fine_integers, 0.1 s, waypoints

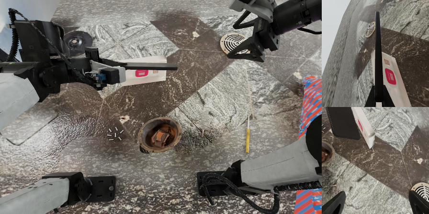R 354 -215 265, 27 55 -79, 94 -33 10, 93. L 327 88 198, 39 -81 -43, -69 4 -72, 9. Camera 49 -3 564, 38 -3 -93, -4 -100 2
35351,-21515,26467,-21936,-16093,-8272,9296,32676,8762,19799,13387,-21911,16209,894

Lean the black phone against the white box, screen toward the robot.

35144,-21707,26467,-22007,-16355,-8409,9352,31217,9821,18799,14281,-19143,13925,0
